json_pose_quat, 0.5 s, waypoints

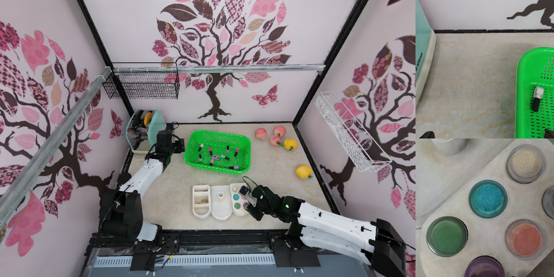R 139 -124 62, 34 39 -86, 77 -64 1, 38. L 434 240 197, 84 -7 -54, -6 -100 3, 80. Camera -132 65 887, 64 0 -76, -1 -100 -1
{"right": {"position": [0.139, -0.124, 0.062], "rotation": [0.110, -0.872, -0.409, -0.244], "gripper": 0.038}, "left": {"position": [0.434, 0.240, 0.197], "rotation": [0.028, 0.878, -0.016, 0.478], "gripper": 0.080}}

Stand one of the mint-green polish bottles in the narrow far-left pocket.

{"right": {"position": [0.130, -0.125, 0.091], "rotation": [0.114, -0.833, -0.501, -0.206], "gripper": 0.036}, "left": {"position": [0.427, 0.122, 0.150], "rotation": [0.022, 0.971, -0.157, 0.177], "gripper": 0.029}}
